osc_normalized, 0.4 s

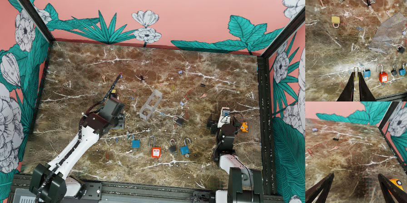R 375 -326 61, 85 -12 -52, -8 -99 11, 97. L 308 150 133, 30 -15 -94, 1 -99 16, 9. Camera 61 -17 1226, 30 2 -95, 8 -100 0

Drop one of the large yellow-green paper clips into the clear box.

[0.000, 0.000, 0.000, 0.000, 0.000, 0.000, -1.00, 0.457, -0.504, 0.189, 0.048, -0.180, -0.419, 0.89]
